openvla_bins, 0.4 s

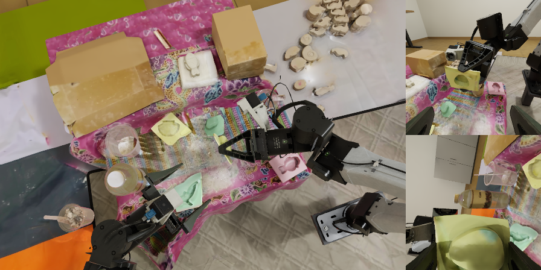R 50 30 664, -98 13 15, 15 0 99, 76. L -22 103 612, 79 -57 23, 61 78 -15, 91. Camera 843, 0 -25 -97

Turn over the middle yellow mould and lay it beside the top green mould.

131 133 117 106 107 135 195 152 112 140 137 143 139 255
